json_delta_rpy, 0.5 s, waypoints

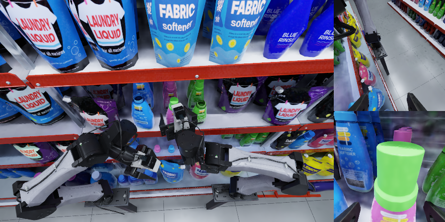R 220 -24 407, 96 25 -8, 26 -97 4, 87. L 30 48 343, -30 -76 -58, -91 41 -8, 53. Camera -136 -3 969, 54 1 -84, -3 -100 -3

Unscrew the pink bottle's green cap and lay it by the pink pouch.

{"right": {"position": {"x": 4.0, "y": 1.2, "z": 9.2}, "rotation": {"roll": 1.9, "pitch": -0.8, "yaw": 0.5}}, "left": {"position": {"x": -0.2, "y": 0.0, "z": 0.1}, "grip": 0.58}}
